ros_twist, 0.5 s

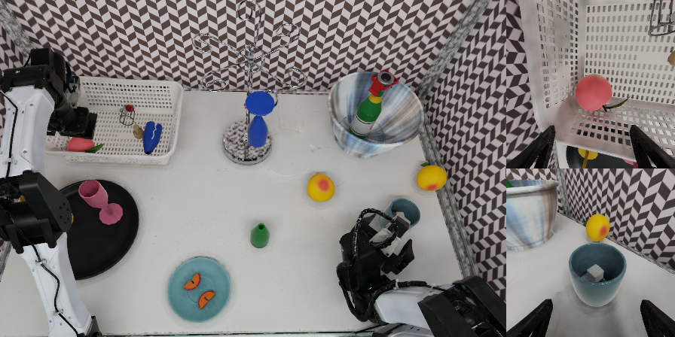R 260 -356 60, 70 -66 -29, -68 -73 2, 94. L 493 423 130, 20 20 -96, 2 -98 -20, 83. Camera -12 4 851, 49 -4 -87, -2 -100 3

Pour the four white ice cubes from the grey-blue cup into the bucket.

right_twist: {linear: {x: 0.000, y: 0.000, z: 0.000}, angular: {x: -0.01, y: 0.00, z: 0.01}}
right_gripper: {position: 0.095}
left_twist: {linear: {x: 0.000, y: -0.001, z: 0.000}, angular: {x: 0.00, y: 0.00, z: 0.00}}
left_gripper: {position: 0.084}
